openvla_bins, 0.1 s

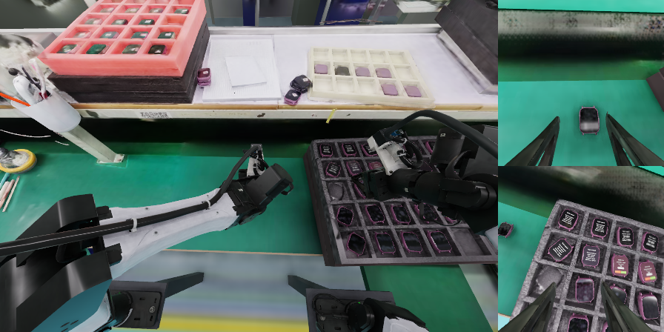R 308 25 441, -7 -10 99, 96 -28 4, 60. L 27 19 562, 8 -37 92, 100 1 -9, 62. Camera 565, -2 -48 -88

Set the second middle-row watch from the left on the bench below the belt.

132 130 129 128 127 127 166 131 129 130 128 128 129 168
